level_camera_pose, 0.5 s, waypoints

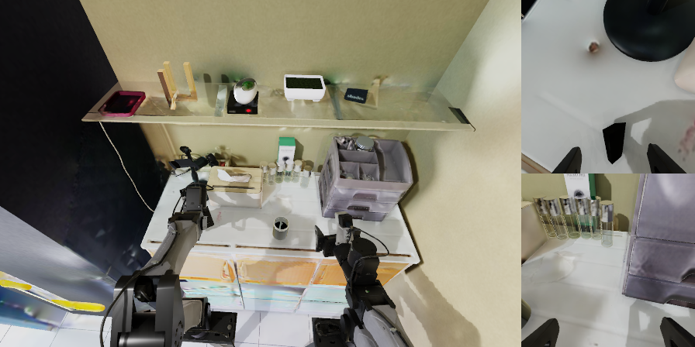R 232 679 360, -14 31 94, 99 0 14, 88. L -226 729 408, -26 83 49, 89 1 45, 58. Camera 774, 0 75 66, 100 -1 0
R558670340486531594599500514088 L443682352474583549589501545058

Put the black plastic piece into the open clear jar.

L443691352474583549589501545058
